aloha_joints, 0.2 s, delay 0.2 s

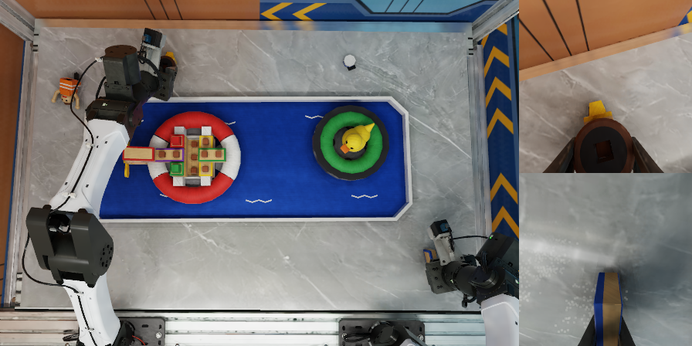R joints -37 81 40 -50 1 -49, 160 -430 23, 0 -1 -100, 20 -98 1, 15. L joints -6 141 113 -18 9 9, 632 216 49, 67 -22 -71, -32 -95 -1, 51. Camera 301 -10 860, 10 -1 -100, 1 -100 1
[-0.112, 2.463, 1.972, -0.314, 0.156, 0.165, 0.54, -0.646, 1.420, 0.705, -0.875, 0.013, -0.854, 0.16]

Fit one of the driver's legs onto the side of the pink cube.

[-0.112, 2.463, 1.972, -0.314, 0.156, 0.165, 0.11, -0.455, 1.335, 0.810, -0.855, -0.041, -0.788, 0.00]
